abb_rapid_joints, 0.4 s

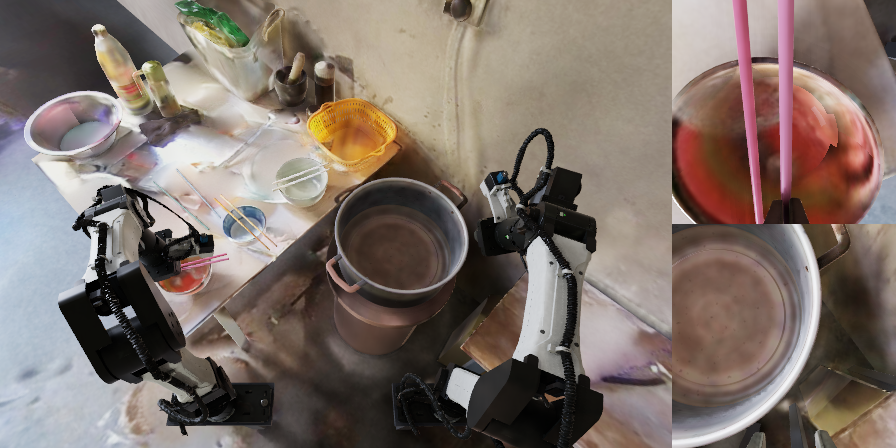R joints -23 73 72 -63 -16 -31, 288 -299 219, 49 10 -87, 20 -98 0, 24. L joints 29 93 67 -62 8 103, 264 352 95, 10 -10 -99, -96 -28 -7, 3. Camera -90 10 877, 52 -1 -86, 0 -100 2
T_ROB_R: MoveAbsJ [-22.7,73.3,71.6,-62.8,-16.0,-30.5], vmax, fine, tool0;
T_ROB_R: g_MoveTo 24.3;
T_ROB_L: MoveAbsJ [29.0,93.4,67.1,-61.7,7.6,103.2], vmax, fine, tool0;
T_ROB_L: g_MoveTo 3.5;

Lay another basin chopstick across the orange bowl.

T_ROB_R: g_MoveTo 25.3;
T_ROB_L: MoveAbsJ [29.0,98.0,66.7,-61.4,7.6,101.6], vmax, fine, tool0;
T_ROB_L: g_MoveTo 0.0;
